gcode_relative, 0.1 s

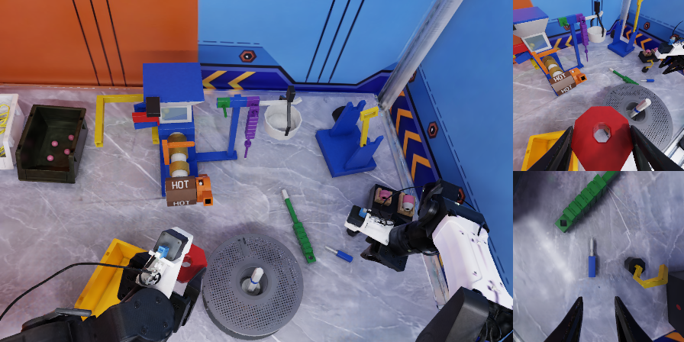R 254 -378 78, 18 27 -95, 86 -52 2, 36. L 189 19 240, 71 -48 -51, -55 -84 4, 64. Camera 6 2 847, 50 -16 -85, -9 -99 14

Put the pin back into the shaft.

T1 G91 G1 X0.1 Y0.4 Z0.1 A0.0 B0.0 C0.0 S35.9
T2 G91 G1 X-1.8 Y-14.2 Z-1.8 A-0.7 B-1.0 C-1.7 S50.6
